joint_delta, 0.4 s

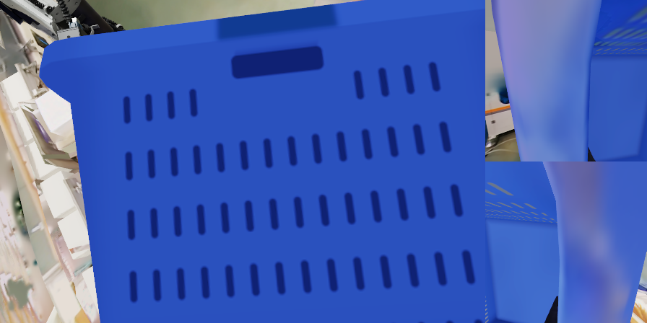R joints 52 74 61 33 40 -16, 329 -189 1308, 95 17 25, 16 -99 6, 10. L joints -38 61 51 26 -29 9, 330 277 1300, 96 -13 25, -13 -99 -1, 10. Camera 460 15 1632, -21 -6 -98, 7 99 -7

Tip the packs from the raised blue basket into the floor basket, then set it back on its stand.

R508499482429538533490 L486500474455449463490
